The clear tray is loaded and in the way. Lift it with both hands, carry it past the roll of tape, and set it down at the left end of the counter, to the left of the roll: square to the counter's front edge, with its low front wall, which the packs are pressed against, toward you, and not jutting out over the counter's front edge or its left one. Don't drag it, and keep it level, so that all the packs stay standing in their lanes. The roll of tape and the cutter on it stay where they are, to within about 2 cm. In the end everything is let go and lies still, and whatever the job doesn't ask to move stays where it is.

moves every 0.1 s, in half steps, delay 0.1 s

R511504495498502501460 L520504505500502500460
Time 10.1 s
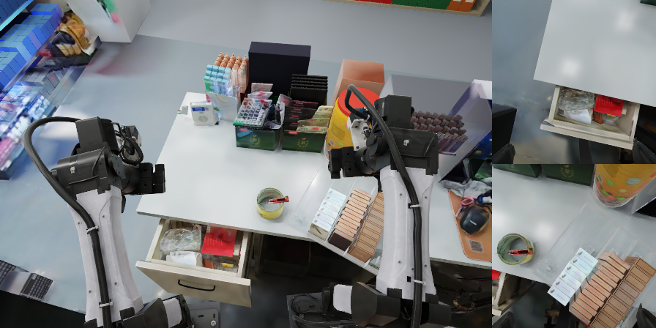C556 R561644347497588548600500506092 L437646337498588548600500505092

R522508490498506501460 L538508510498506501460
R538516481496510501463 L568512518496510501463
R549518474496512501480 L586514525497510503481
R555518468498512501491 L603520533497510503491
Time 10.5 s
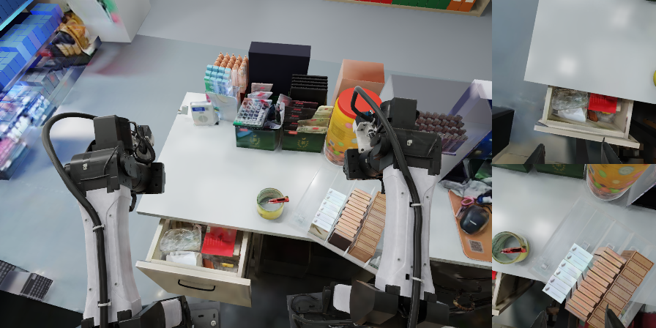C556 R567648345501590544600500498033 L447648339502588547600500496034

R557518465501512502500 L608528538494508502500
R559520465501512502500 L611534539492508502500
R557520467501510502500 L613534540493508504500
R558524469501510502500 L615530540495508504500
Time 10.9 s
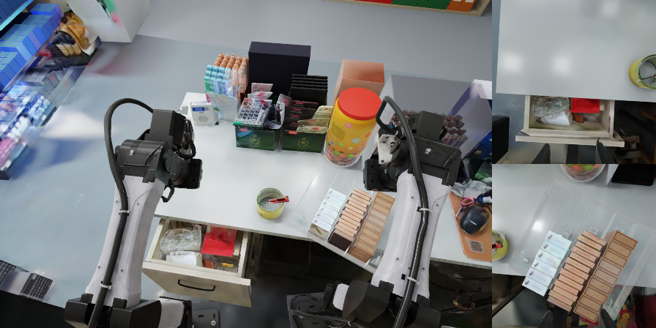C556 R579653338505592540599501486033 L468654344505591541599501485034

R556526470501510502500 L616522544499508502500
R556528470501510502500 L618514548502508501500
R554528472500510500500 L622512548504510501500
R555532474500510500500 L623518546504512501500
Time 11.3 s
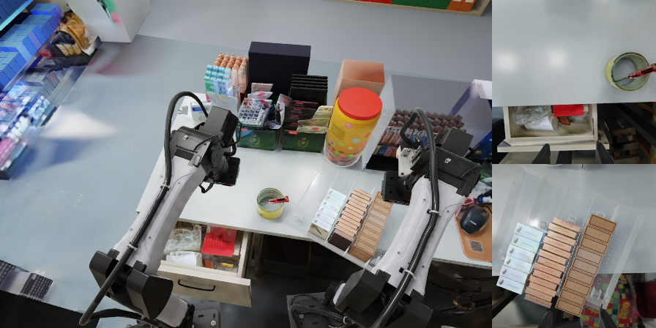C556 R590660333508593536597501475033 L488660349506593536597502476034

R553536474500510500500 L623522546502512499500
R553544474499512502500 L623524546502512499500
R551550475497512503500 L625528545502514499500
R550554478497512505500 L624534542500516500500
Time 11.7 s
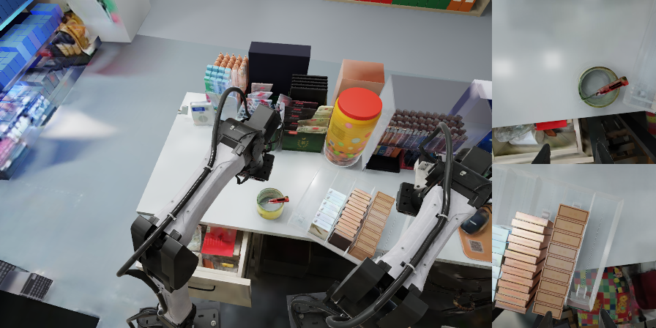C556 R600667328512594533594500466033 L509667356508594533595503468034

R548558478497514503500 L624538540500516500500
R544562479495514504500 L621546536498516501500
R538566481495516504500 L619554533496518501500
R536570479493516504500 L613566530496518499500
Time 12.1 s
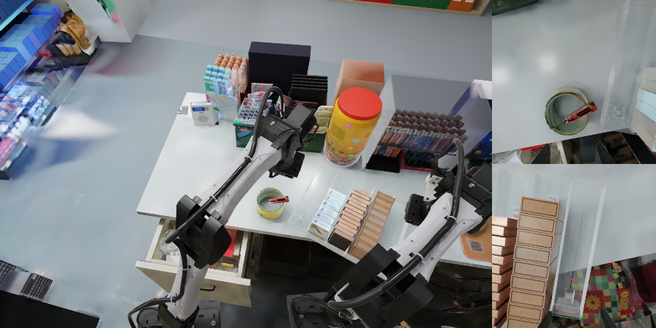C556 R608678324513594530590501457033 L528675362510595530591503459034

R529574479492518502500 L610576529496520499500
R522570483492520502500 L590582518496520499500
R515566485493520504500 L577586514497522497500
R509550489495518504500 L549570505497518497500
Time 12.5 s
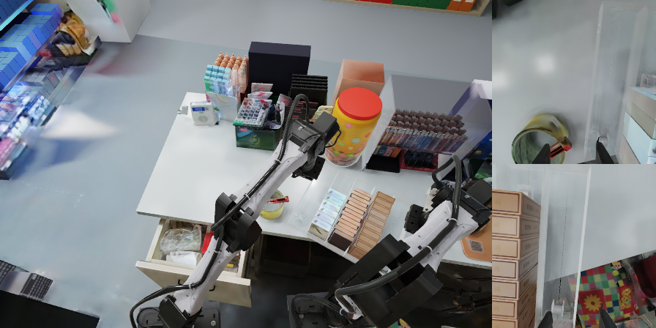C556 R612690322515595526587500451033 L542690366509596526588504452034

R508540491497516503500 L534548503498516494500
R506522492498512501500 L514530492496512499500
R505510495498508501500 L512492490501510496500
R503502497 L515472496506508492500
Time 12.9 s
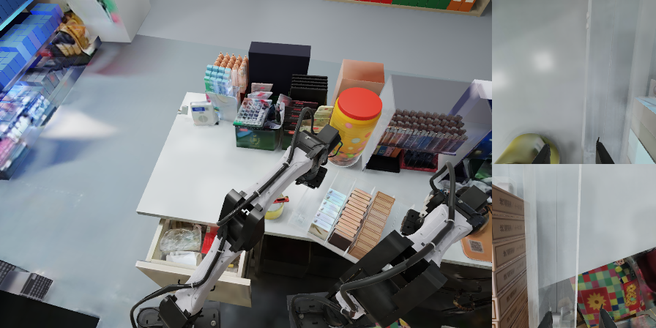C556 R612695321515596523584499446033 L544700367509597523586504449034

R504500499 L513470494504506493500
L513468494504506493500
L513468496504506493500
L513468496504506493500
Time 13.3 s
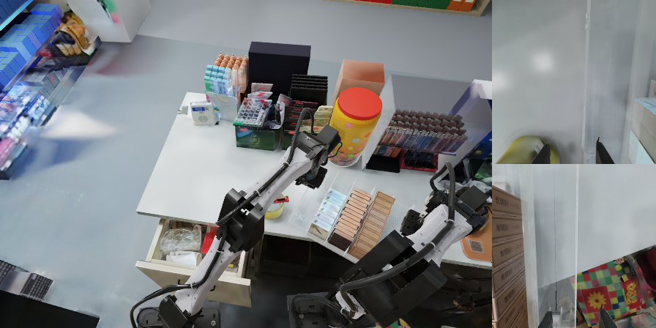C556 R613695321516596523584499445033 L544701367509597523586504449034

L513466496504506493500
L515466496504506493500
L513466496504506493500
L516468498506506492500
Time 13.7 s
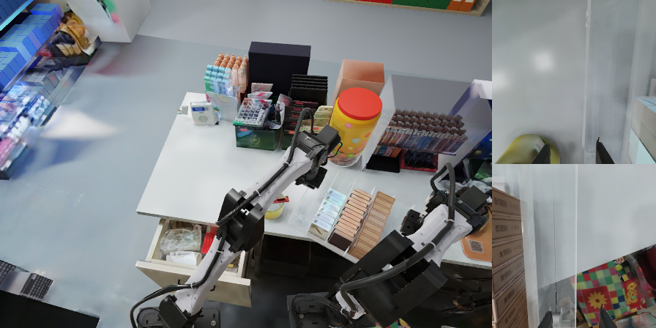C556 R613695321516596523583499445033 L544700367509597523586504449034

L516470498504506493500
L515472496504506493500
L516470498504506493500
L516472498504506493500
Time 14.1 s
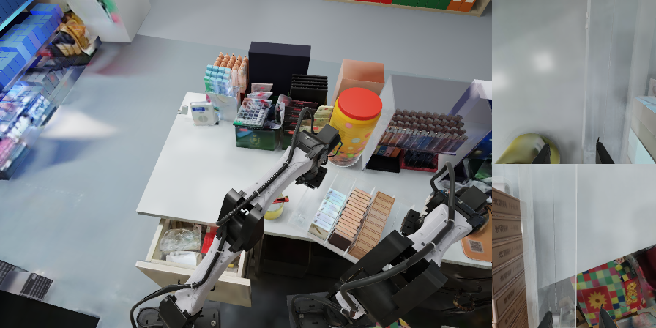C556 R613695321516596523583499445033 L544700367509597523586504449034

L516472498504506493500
L516476498504506493500
L516476498504506493500
L516476498504506493500
L514476498504506493500
L515476496504506493500
L513476496504506493500
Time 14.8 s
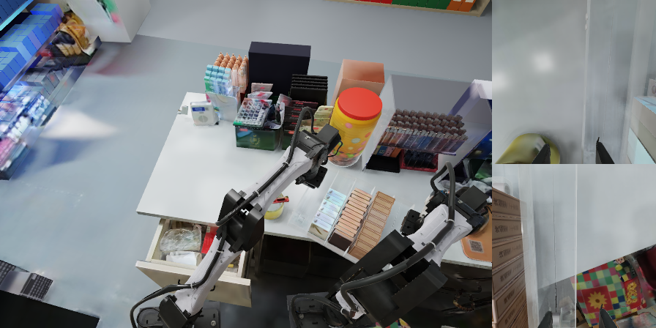C556 R613695321516596523583499445033 L544699367510597523586504449034

L513476496504506493500
L513472496504506493500
L513468496504506493500
L513466496504506493500
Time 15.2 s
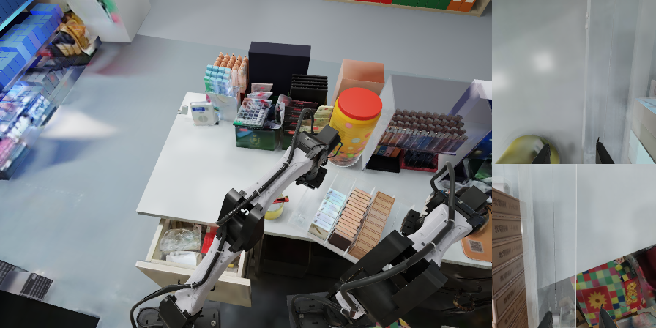C556 R613695321516596523583499445033 L544701367509597523586504448034

R499518496 L518480489504506493500
R498536492 L522494483504506493500
R491566490 L522524481504508493500
R487584489497500505500 L518544482502506493500
R487568491496500507500 L510530485501506496500
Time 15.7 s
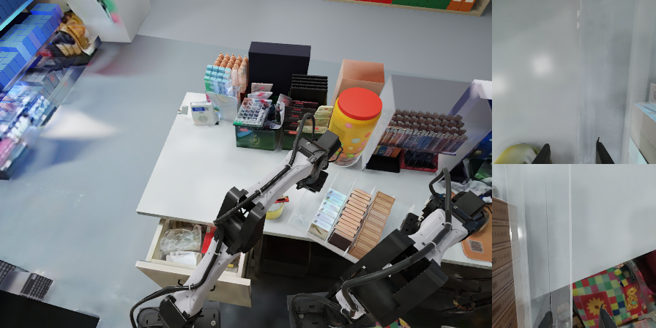C556 R614702321519595524583498444033 L546707366511596524585503447034

R485560490496500507500 L507526488
R490556494 L513520494504504493500
R488556493 L513516494504504493500
R485552492497498505500 L512512492503504495500
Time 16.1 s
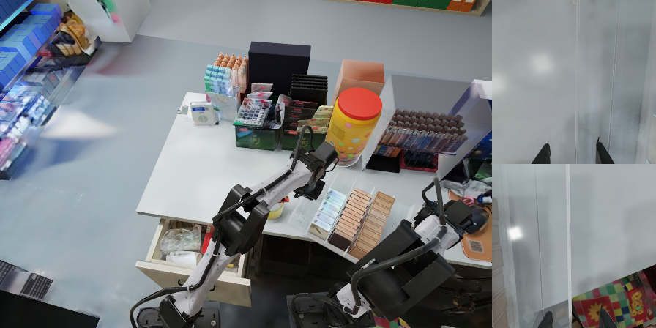C556 R614712321518596524583499444033 L545717365510597523585504447034

R488540493 L513500494503504495500
R488532493 L515496496504504493500
R488526493 L515494496502504493500
R488520495 L513494494503504495500
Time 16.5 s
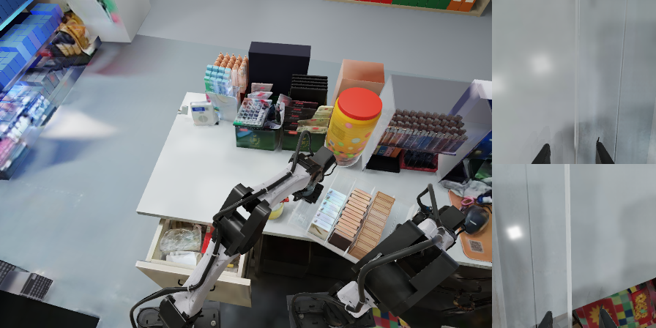C556 R614717320518596523583499444033 L545720365511596524585503447034

R488514495497498505467 L513494494501504496467
R488510495497498505467 L513494494501504496467
R491508496499498502490 L511492495501504498490
R494508493 L507494496
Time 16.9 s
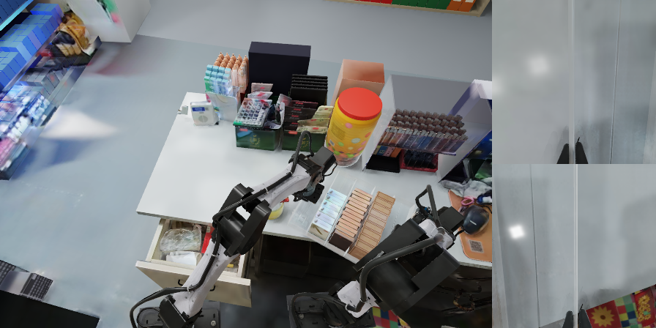C556 R613717321516596524583500444003 L546720365513596523585502447003

R492508494 L507494496
R492508494 L507494496
R492508494 L507494496
R492508494 L507494496
R492496494 L504488499
R492484494 L497482503503504497498
R495456495499500498497 L499458502504504493498
R497428497502500493497 L499436504506502492498
R502388506506500492497 L500394508508502491498
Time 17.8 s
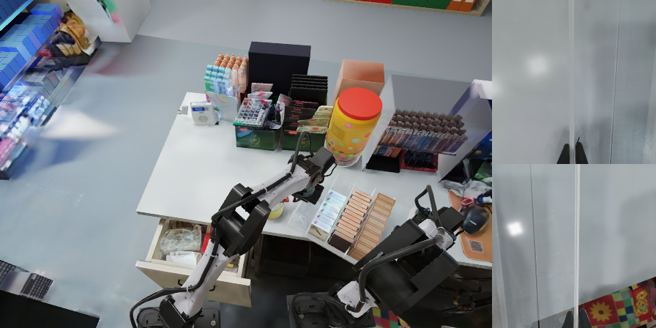C556 R611717317515597519582499443003 L545719363513597521583501445003

R512354521513496488497 L504358515510498491498
R521338536521496486497 L513332530516496489498
R526368549528496482497 L519356545525496485498
R525374545526496482497 L520368542523496485498
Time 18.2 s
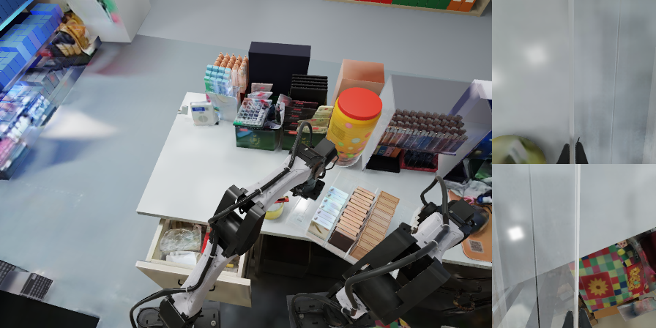C556 R611701316514598517582498443003 L545704362513597519583500444003

R515394529517496487497 L510394526514498490498
R514394527517496487497 L512392528515498487498
R521412529518496482497 L518420528515498485498
R515432523514498484497 L515440523513498486498
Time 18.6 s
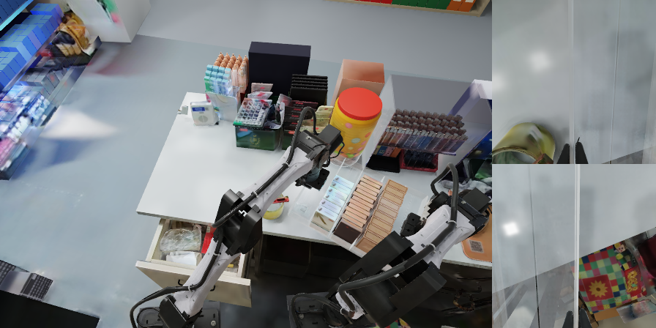C556 R611693318513597518582500443003 L545694363512597521583501445003

R512446520513498486497 L512454520511498488498
R511448518513498486497 L509458516511498488498
R511448518513498486497 L509458516511498488498
R511448518513498486497 L507458517509498489498
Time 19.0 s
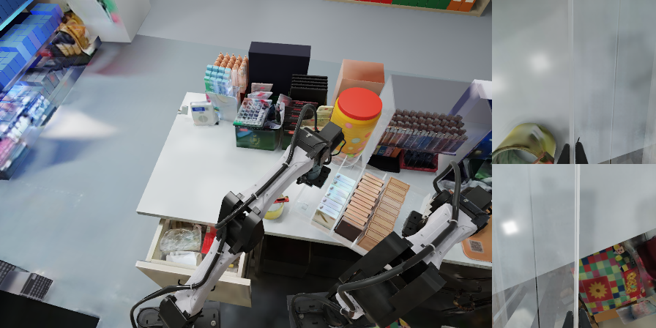C556 R612692318514597518582499443003 L546695363513597520583501444003

R510448520513496486497 L505454517512498490498
R510448520513496486497 L505452519511498488498
R510448520515496485497 L505454517511498488498
R510448520513496486497 L507454517511498488498
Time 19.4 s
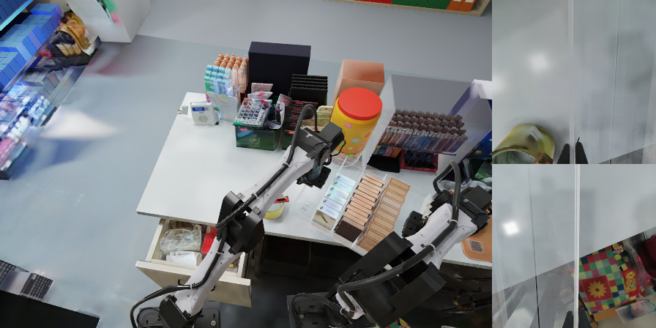C556 R612692318513597518582499443003 L546694363513597520583501444003

R499442525513496486497 L495448518511496488498
R490438530515496485497 L481444522511496488498
R465430539515494487497 L453434526512494490498
R441422554518490489497 L424416534516490491498
R411426569522488490497 L394414543519488493498
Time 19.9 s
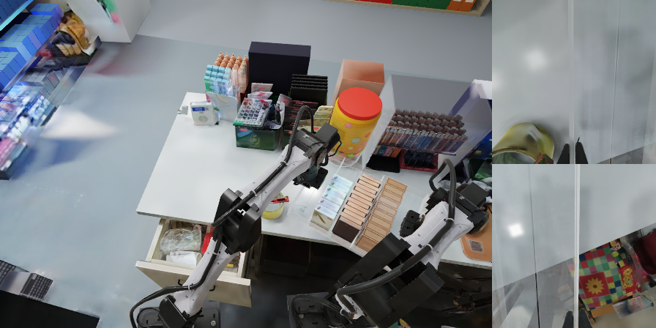C556 R607691319514598515583496444003 L541695363513598517584498446003

R397434577522488490497 L376422548519488493498
R385446572521488492497 L365434545517488493498
R381458565517490493497 L363446539513488496498
R382464559515490494497 L367452536512490497498
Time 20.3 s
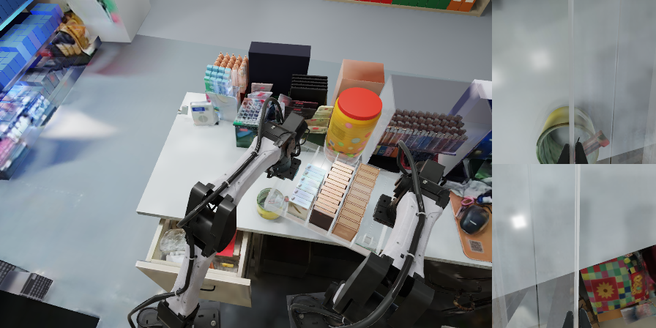C556 R589687330515597519587496451003 L519691369513597521588499453003

R383464558515492494497 L369454537513492496498
R385464558515492494497 L371452537513492494498
R385464558515492496497 L373452536513492496498
R386464560513492496497 L376452538515492496498
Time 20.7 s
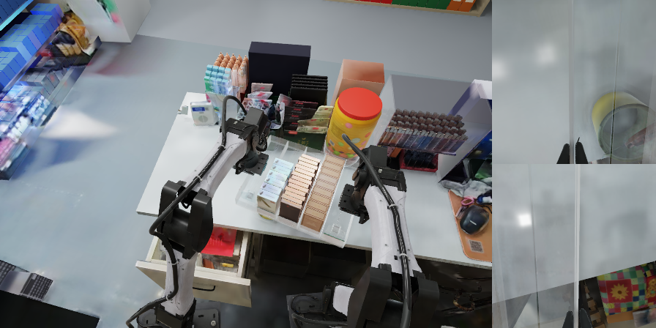C556 R569687338513597520590497457003 L497691373511597521591499458003

R390460567515490494497 L376450539517490493498
R389456571517490493497 L375446542517490493498
R387456572517490495497 L375442542519490495498
R387456570517490495497 L375442542519490495498
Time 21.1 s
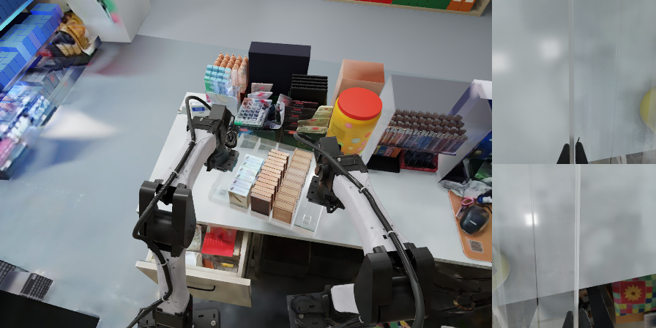C556 R550688347512597521593496462003 L475692377510597520593498464003

R387458570515488496497 L374442540519490495498
R386458568515490496497 L372442541518490497498
R386458568515490496497 L375442544518490497498
R386460568515492496497 L377442552518494497498
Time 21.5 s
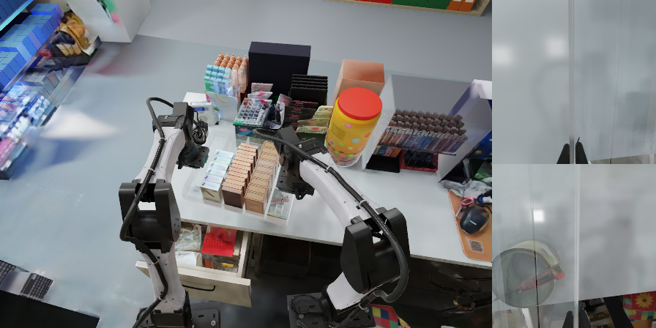C556 R529688357510597522596496471003 L453691380507597521596499472003

R388462567515494496497 L380448555520494496498
R390464565515494496497 L382454552517494495498
R390464565515494496497 L383454550517494495498
R393484564515492496497 L388470551519496495498
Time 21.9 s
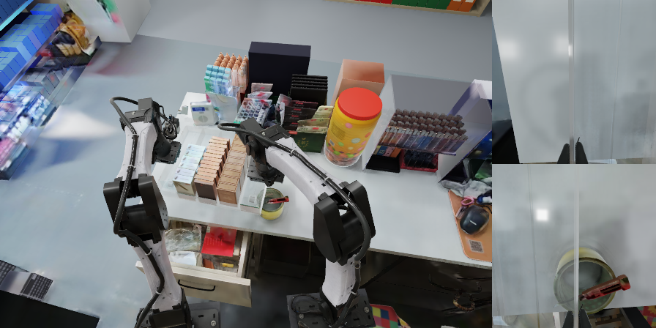C556 R509688366509597522597496476003 L431692385506598521598499478003

R397502563517492495497 L391490550520494496498
R427532544515496496497 L424518538518498497498
R454550534513498496497 L452536535516500498498
R483550519512500497497 L480538526513502496498
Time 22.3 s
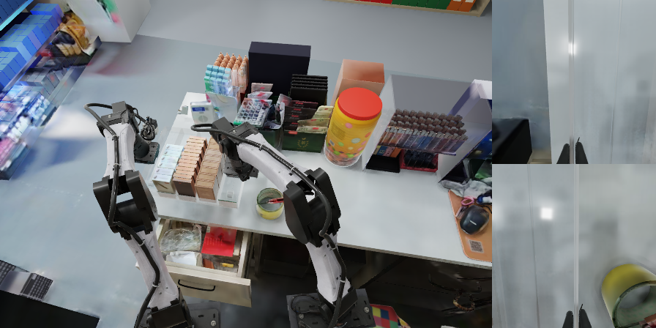C556 R494697374507597525598498481003 L415699389503597525599501483003

R502552506507502496497 L497546518509504495498
R506546500505502495497 L502540514507504496498
R506538500505502495497 L501532512507502496498
R505528503505500496497 L500518515510502497498
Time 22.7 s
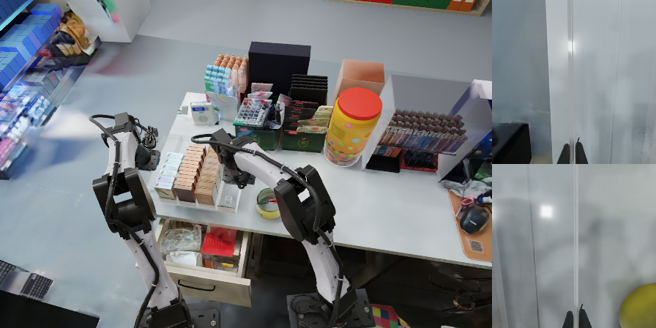C556 R494709374507597525598498481003 L415711389504597524598500483003

R503520503505500496497 L501510516510502497498
R503516503505500496497 L499504517510502497498
R501514504505500496497 L499504519510502499498
R501514504505500496497 L499502519510502499498
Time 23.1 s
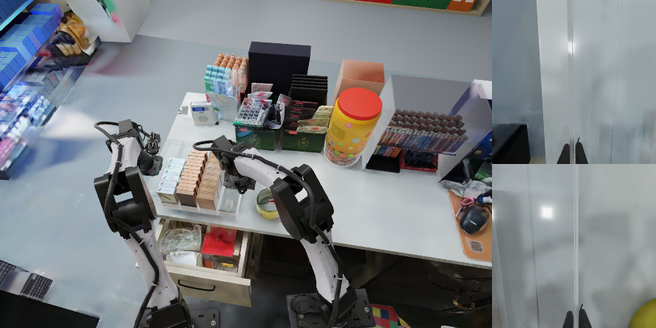C556 R494715374506597524598499481003 L415716389504597523598500483003

R501514502505500496497 L499502519510502497498
R501514504505500496497 L499502519510502499498
R501516502 L499504519508502500498
R501524502 L499510517508502498498
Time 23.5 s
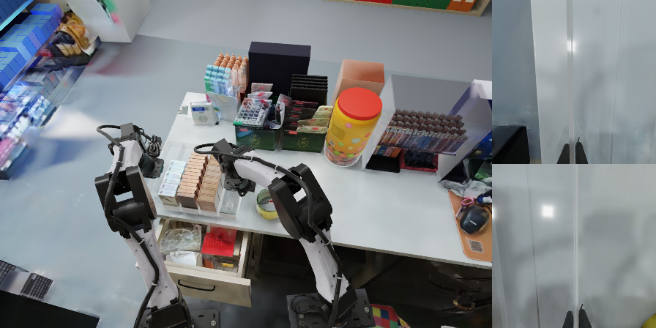C556 R494717374506597525598498481003 L415719389504597524598500483003

R502532499 L499516517508502498498
R502532499 L498516515506502498498
R501530498 L499516513
R501530498 L499516513
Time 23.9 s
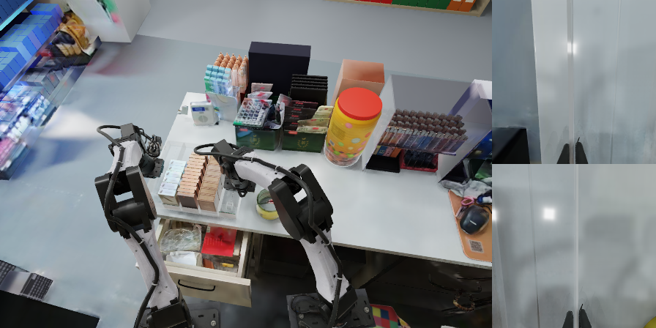C556 R494717374506596527598499481003 L415719389504597525598501482003

R501530498 L499516513
R501530498 L499516511
R501530498 L499516511
R501530498 L499516511
R501530498 L499516513
R501510498499500496517 L499504511504502499518
R501492498499500496517 L499494511504502499518
R501474498499500496512 L498478509504502499512
R500454500 L500460508
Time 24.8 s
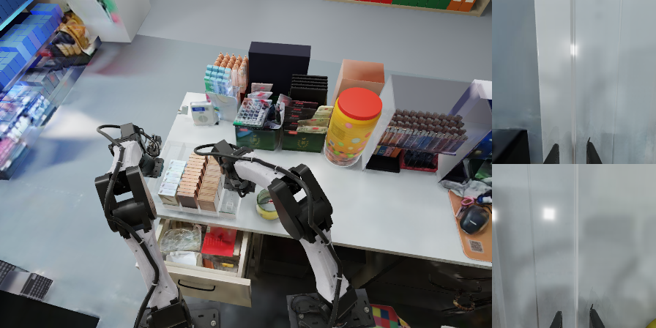C556 R495717373508597525598497481019 L415719390504597526598501482020

R492420509506500500500 L499426511506502498500
R491394511511500501500 L495390520512502499500
R488370510520500503500 L494362523523502500500
R488352508526500503500 L493346519529502500500
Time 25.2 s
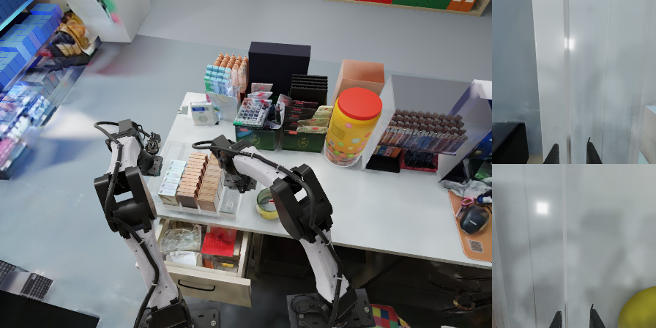C556 R495709373511597523598494481019 L415711388505597523598499482020

R488342495534500503500 L493340504534502496500
R482344480538498502500 L491346490536502496500
R478366467534498501540 L487372475531502493540
R481388462527500501540 L491404461523502492540
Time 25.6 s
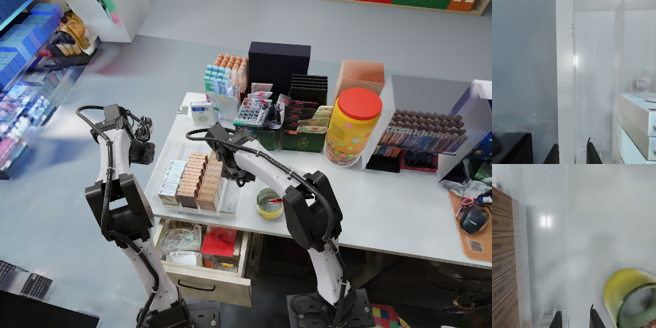C556 R494690370510593535598496481041 L414688387504592539598503483041

R489422476519502501540 L499450473512504492540
R495444489515502502533 L502480487507504494533
R495456497513502502520 L505492495502504493521
R495460497511500501505 L503492497503502495505
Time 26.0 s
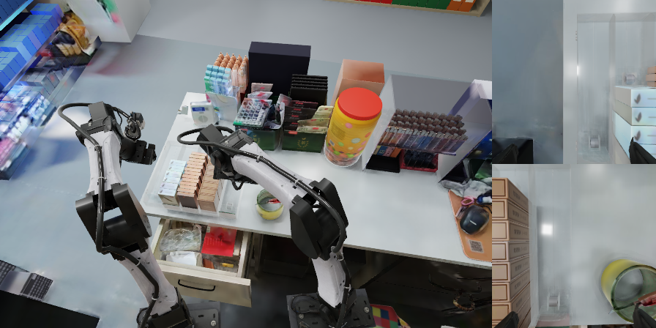C556 R493685368512591539598496480091 L414683384505591542598502483091

R495460495509500504500 L502488499505502495500
R493460496509498504500 L500488500503502497500
R493460496509498504500 L500488500
R493460496509498504500 L500488500
R493460496509498504500 L499488498
R493460496509498504500 L500488500
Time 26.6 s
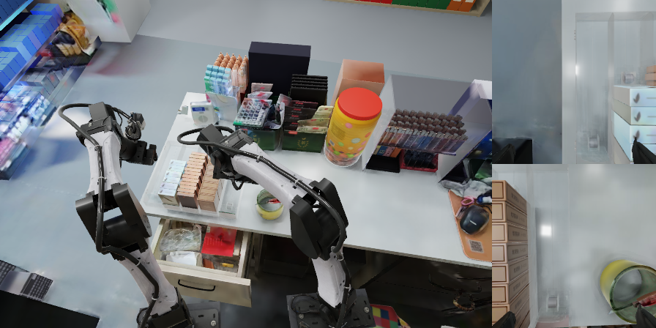C556 R494685368512591539598496479091 L414683384506591542598502483091

R493464496509498504500 L500488500
R495474497507500502500 L499488498
R499488498 L499488498
L500488500
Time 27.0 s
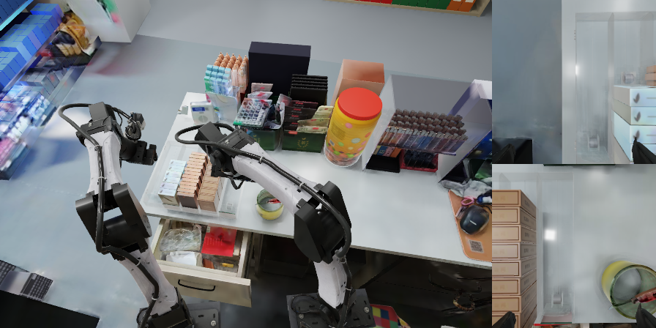C556 R493680367511590543598498480091 L414683384506591542598502483091

L499488498
L499488498
L500488500
L500488500
L499488498
L499488498
L500488500
L500488500
L500488500
L499488498
L499488498
L500488500
L500488500
L500488500
L500488500
L500488500
L498488501
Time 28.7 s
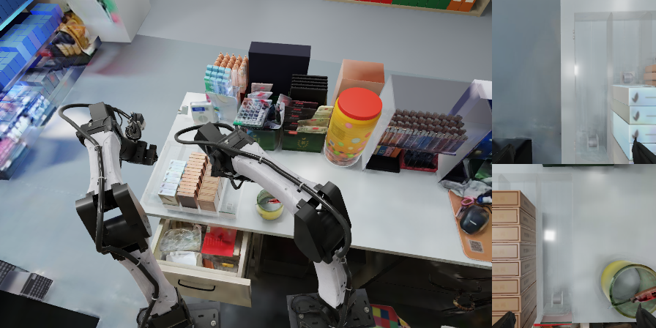C556 R493680367511590543598498480091 L414683383507591542598501482091

L498488501
L499488502
L499488502
L499488502
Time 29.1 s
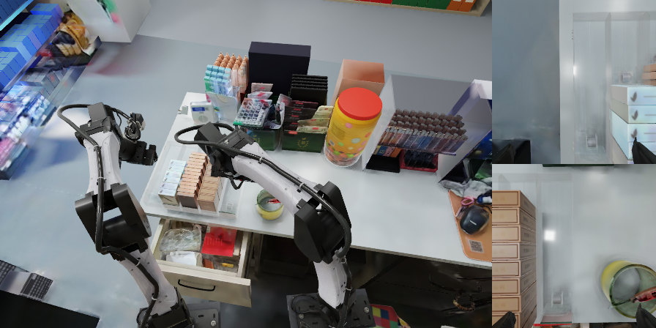C556 R493680367511590543598498480091 L414683383507590542598500482091

done
